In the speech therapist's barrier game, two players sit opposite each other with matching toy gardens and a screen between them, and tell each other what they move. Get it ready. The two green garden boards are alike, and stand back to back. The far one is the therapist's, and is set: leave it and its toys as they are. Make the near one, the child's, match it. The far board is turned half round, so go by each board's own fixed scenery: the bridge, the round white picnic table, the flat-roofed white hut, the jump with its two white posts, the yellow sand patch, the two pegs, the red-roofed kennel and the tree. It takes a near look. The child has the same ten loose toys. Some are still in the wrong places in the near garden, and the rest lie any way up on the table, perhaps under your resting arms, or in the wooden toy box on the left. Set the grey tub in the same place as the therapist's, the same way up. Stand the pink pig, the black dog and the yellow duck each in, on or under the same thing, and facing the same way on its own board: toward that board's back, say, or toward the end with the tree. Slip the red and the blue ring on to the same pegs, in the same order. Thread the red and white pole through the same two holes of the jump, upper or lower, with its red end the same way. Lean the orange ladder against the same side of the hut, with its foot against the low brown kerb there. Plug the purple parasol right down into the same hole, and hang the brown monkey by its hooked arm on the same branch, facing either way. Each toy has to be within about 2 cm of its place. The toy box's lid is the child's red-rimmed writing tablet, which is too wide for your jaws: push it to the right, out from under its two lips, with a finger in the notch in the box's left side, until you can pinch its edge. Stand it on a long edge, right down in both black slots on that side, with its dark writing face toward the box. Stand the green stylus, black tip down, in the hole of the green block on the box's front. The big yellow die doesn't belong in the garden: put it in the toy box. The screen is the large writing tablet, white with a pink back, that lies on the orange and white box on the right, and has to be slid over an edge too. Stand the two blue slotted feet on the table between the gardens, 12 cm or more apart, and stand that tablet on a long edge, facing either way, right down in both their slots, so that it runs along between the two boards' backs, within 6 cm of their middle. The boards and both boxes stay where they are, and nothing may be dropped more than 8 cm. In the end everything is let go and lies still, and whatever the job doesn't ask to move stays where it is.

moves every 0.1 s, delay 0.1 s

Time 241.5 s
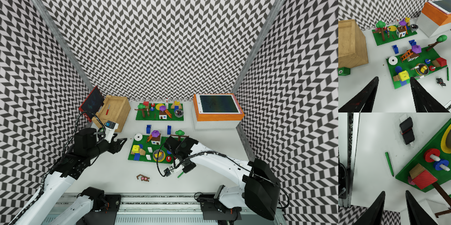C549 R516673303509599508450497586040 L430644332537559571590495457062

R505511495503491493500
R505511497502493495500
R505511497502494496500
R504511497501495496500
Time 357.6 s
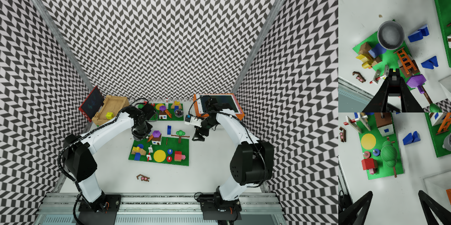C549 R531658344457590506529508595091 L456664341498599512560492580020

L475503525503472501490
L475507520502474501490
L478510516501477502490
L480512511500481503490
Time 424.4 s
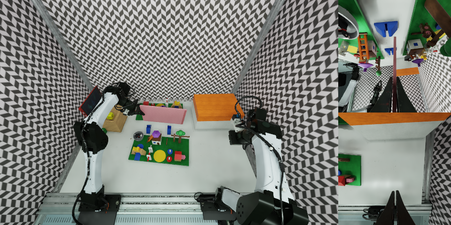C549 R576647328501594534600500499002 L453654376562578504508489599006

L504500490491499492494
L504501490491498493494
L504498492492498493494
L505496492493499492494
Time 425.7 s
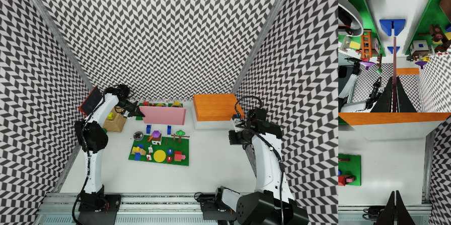C549 R576647328501594534600500499002 L454656374567574498506497600006

hold
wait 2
L498502505503499502494
L496505508504499503494
L495508507504498504494
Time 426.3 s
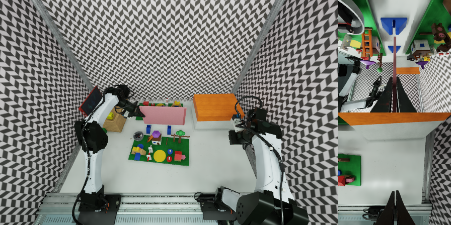C549 R576647328501594534600500499002 L454656374568574498505498600006

L493511505503498505494
L492512503502498506494
L492507504503498506494
L493505503503498505494
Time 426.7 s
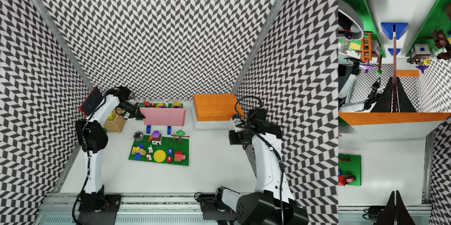C549 R576647328501594534600500499002 L454660374567574497504500600006

L494505501502499505494
L494506499501499504494
L495504499501499504494
L495505498500499504494
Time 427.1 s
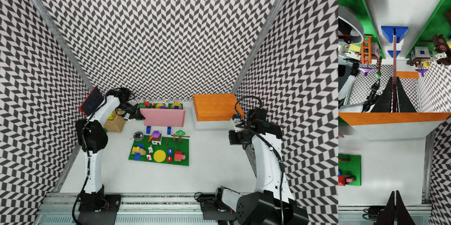C549 R576647328501594534600500499002 L453662374566575497503501600006

L495501500501500503494
L496499501502500503494
L496499501502500503494
L496499500502500503494
L496499500502500503494
L496499500502500503494
L496499500502500503494
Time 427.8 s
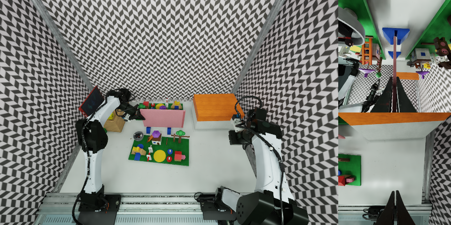C549 R576647328501594534600500499002 L453663374566575496503502600006

L497499500502500503494
L498498500
L498497501
L499496501
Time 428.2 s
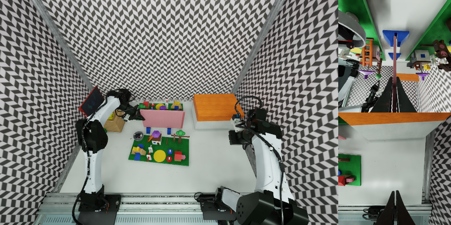C549 R576647328501594534600500499002 L452665373565576496503503600006

L499495500
L500495500
L500495500
L501496501
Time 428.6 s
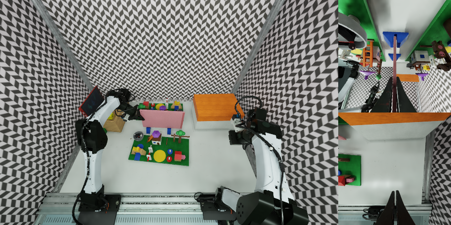C549 R576647328501594534600500499002 L452664373563577497503502600006

L502498500
L502498500
L502498501
L502499500
L502499500
L502499501
L502499500
L501499500
L501499500
hold
L501499501
L501500502501500499494
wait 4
L501501502502501498494
L500502503502501497494
L500506503502501497494
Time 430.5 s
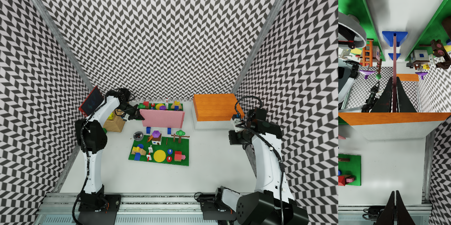C549 R576647328501594534600500499002 L452664374563577498503501600006

L499508502
L498507502
L497507502
L496508502
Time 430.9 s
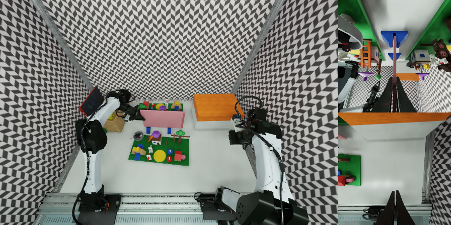C549 R576647328501594534600500499002 L453665374565576498504500600006

L496509502
L496510501
L496511501
L496510501
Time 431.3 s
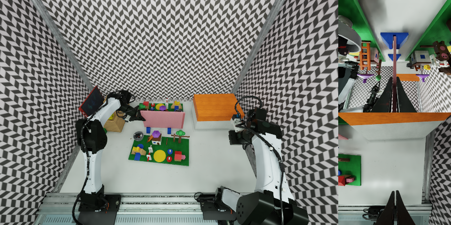C549 R576647328501594534600500499002 L453668374566575498504500600006

L495509501
L495509500
L495509500
L495509499499499502494
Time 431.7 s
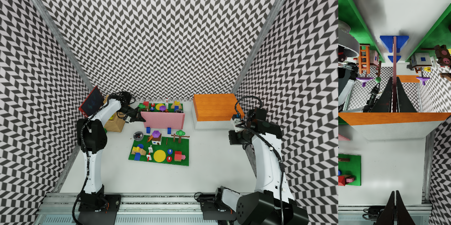C549 R576647328501594534600500499002 L453670374566575498504499600006

L495508498
L495507498
L495506498
L494506498498499503494
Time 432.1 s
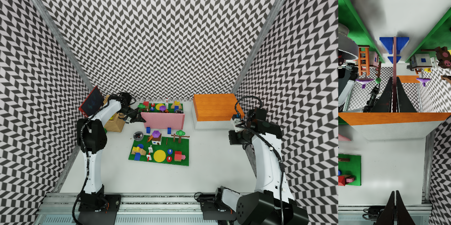C549 R576647328501594534600500499002 L453671374566575498504499600006

L494506498498499503494
L494505498498499503494
L494505498498499503494
L494505498498499503494
L494505498499499503494
L495505499
L495505499
L496505500
L497505500
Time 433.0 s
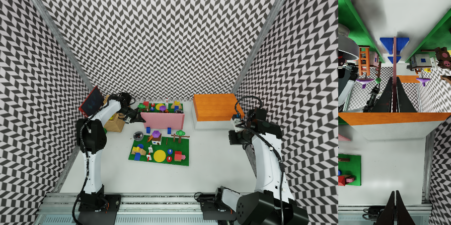C549 R576647328501594534600500499002 L453671374567575498504499600006

L497505500
L497505500
L497504500
L497504500
L497504500
L497504500
L498504500
L498504499
L498503500
L498503500
L498503500
L498503500
L498503500
L499502500500500501523
L500500500500500500523
L498491498499502498518
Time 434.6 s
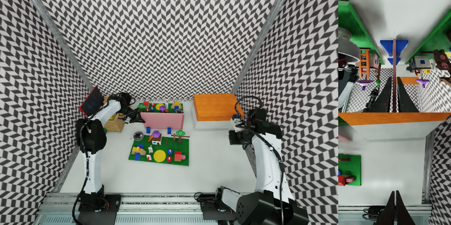C549 R576647328500594534600500499002 L451673374563578499503498600019

L501478494498504493500
L500473494498504491500
L500474495499504490500
L500478494498504490500
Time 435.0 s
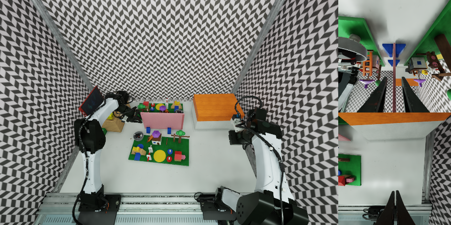C549 R576647328500594534600500499002 L446670374560580499502499600028

L500478495498504491500
L500469498502504492500
L499464499505503493500
L500457498509503494500
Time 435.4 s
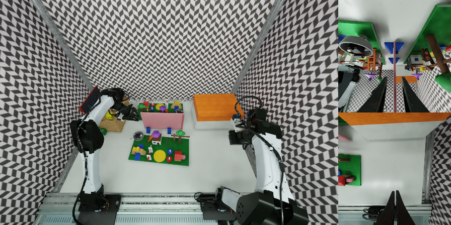C549 R576647328500594534600500499002 L441663374559581500503498600028

L500446498513504495500
L499428496521505496500
L497415495526506497500
L494416488527507499500
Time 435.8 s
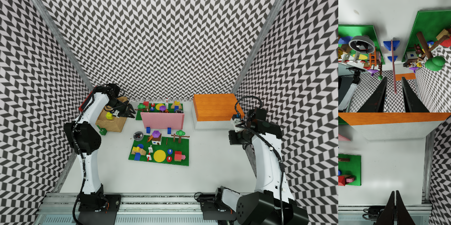C549 R576647328500594534600500499002 L437656375556583506503491600028

L493423485526507501500
L492434483525508503500
L491441482524509504500
L489447481524511506500
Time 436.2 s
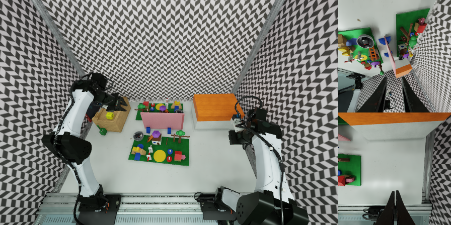C549 R576647328500594534600500499002 L430631370548583528508464593028

L487450481524512507500
L486456480523513510500
L486460479522514512500
L485466477520515514500
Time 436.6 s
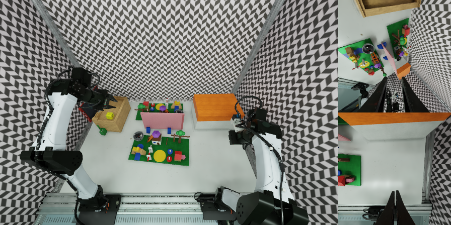C549 R576647328500594534600500499002 L421617363537582544519447583028

L484471477518516515500
L482478478515517517500
L482483480514518518500
L482489481512519520500
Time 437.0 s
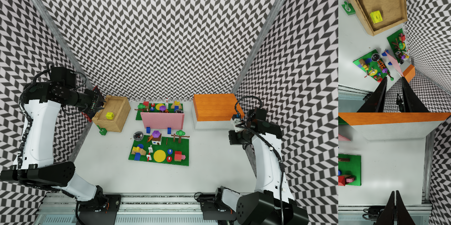C549 R576647328500594534600500499002 L412609355525581553536441573028

L482492482510520520500
L483493484509521521500
L483495485507521521500
L484499487506522521500
